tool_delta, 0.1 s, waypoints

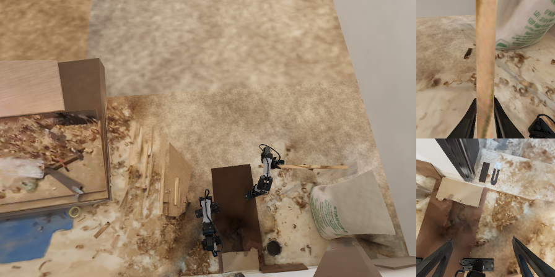R 36 2123 -83, 17 87 -46, -94 1 -33, 92. L 608 2256 546, 81 54 -22, -24 -4 -97, 25. Camera 2440, 0 94 33, 100 0 0

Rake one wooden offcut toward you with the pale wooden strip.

R500500500 L522500495503511500475
